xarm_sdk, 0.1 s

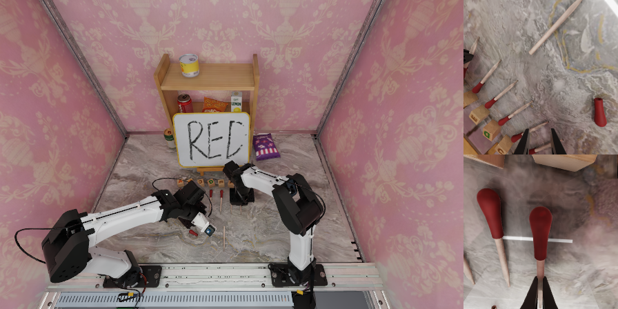R 275 -102 29, 0 3 -100, 3 -100 -3, 5. L 198 58 80, 19 -33 -92, -69 62 -37, 22. Camera -122 -64 874, 63 0 -78, -1 -100 -1
right.set_servo_cartesian([274.8, -101.7, 28.8, -178.6, 0.1, 1.4])
right.set_gripper_position(46)
left.set_servo_cartesian([198.0, 57.5, 80.0, -158.3, -6.5, -134.7])
left.set_gripper_position(203)

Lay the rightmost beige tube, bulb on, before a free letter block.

right.set_servo_cartesian([281.2, -110.1, 13.3, -180.7, -1.8, -0.1])
right.set_gripper_position(5)
left.set_servo_cartesian([177.0, 83.1, 61.0, -172.1, -3.0, -124.5])
left.set_gripper_position(205)
